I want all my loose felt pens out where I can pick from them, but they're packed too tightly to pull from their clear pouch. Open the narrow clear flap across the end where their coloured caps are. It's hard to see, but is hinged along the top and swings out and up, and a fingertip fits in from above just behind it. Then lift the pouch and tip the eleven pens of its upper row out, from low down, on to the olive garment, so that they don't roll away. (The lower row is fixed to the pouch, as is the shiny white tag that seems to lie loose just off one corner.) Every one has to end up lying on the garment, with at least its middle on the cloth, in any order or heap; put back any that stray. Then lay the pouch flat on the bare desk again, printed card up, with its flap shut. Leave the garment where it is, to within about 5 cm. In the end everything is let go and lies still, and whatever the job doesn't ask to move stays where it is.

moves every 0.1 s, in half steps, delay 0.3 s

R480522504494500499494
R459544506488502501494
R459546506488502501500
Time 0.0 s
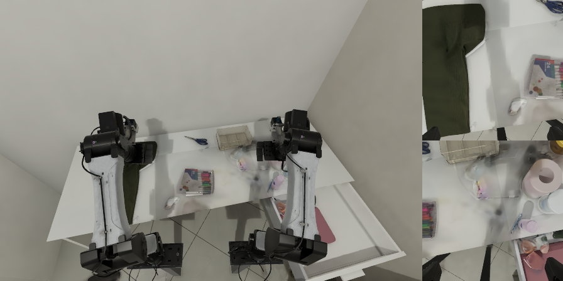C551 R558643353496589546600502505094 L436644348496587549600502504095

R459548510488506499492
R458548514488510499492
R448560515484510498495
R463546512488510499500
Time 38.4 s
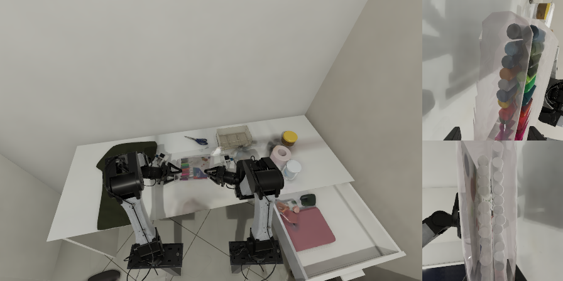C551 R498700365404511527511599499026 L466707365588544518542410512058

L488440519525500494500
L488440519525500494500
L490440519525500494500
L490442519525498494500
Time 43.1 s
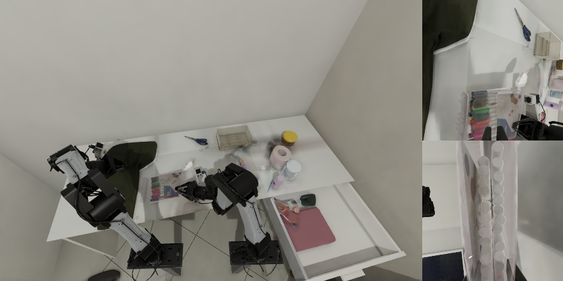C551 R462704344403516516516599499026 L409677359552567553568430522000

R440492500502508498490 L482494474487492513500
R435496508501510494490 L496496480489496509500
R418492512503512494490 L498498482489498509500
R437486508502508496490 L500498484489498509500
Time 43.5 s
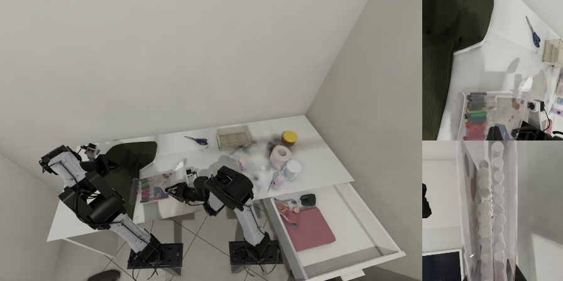C551 R452703341402516515517599502026 L404675357546571554570434527000

R443488506503508494490 L500498484489498509500
R449492511501508490490 L499496486491498507500
R444486515505510490490 L501498490496498504500
R455480512506508497490 L500502496
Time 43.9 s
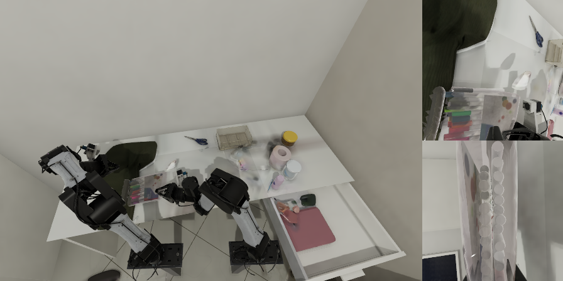C551 R441704340404522516522598501026 L404675355544573552571436530000

R467474509507506489490
R477470510508506485490 L500504500
R479460512510506483490
R485460509508506483490
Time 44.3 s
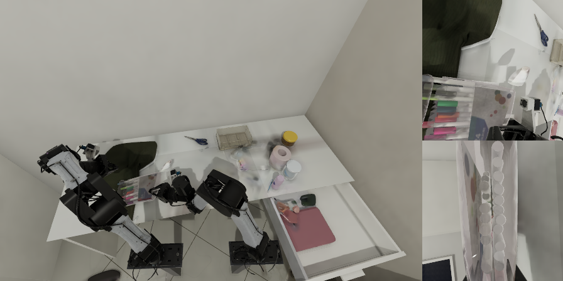C551 R434704341405528517528596500026 L403675354542575551572438531000

R489464507508506483490
R491466507506506484490
R491468507506504482490
R493468505506504482490
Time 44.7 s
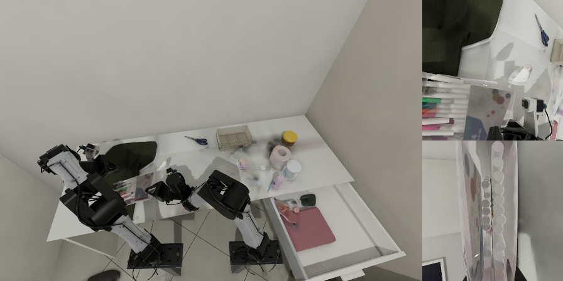C551 R431701341408535517535593503026 L403675354542575551572438531000

R495472506506504484490
R500478502505506488490
R502484502503506490490
R504486502503506494490
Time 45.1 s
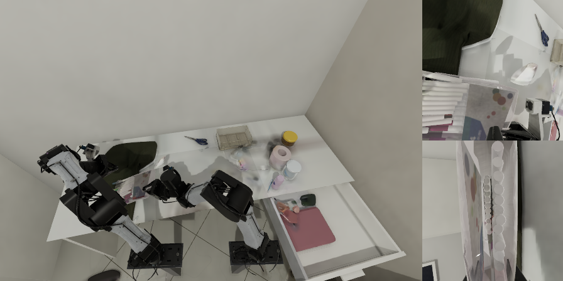C551 R429698341410540517541591504026 L403675354542575551572438531000

R506486505503504494490
R506488505503504494490
R506488505503504494490
R506490505502504496490
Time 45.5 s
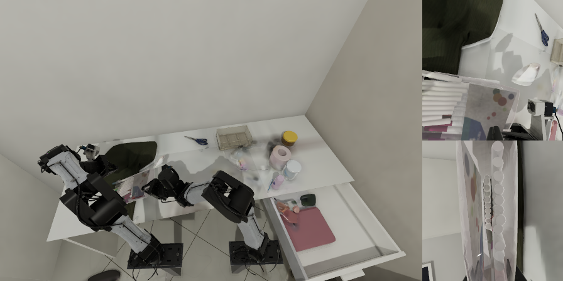C551 R429698341411541518542591504026 L404675354542575551572438531000

R504494504
R502496504
R502498504
R502498504
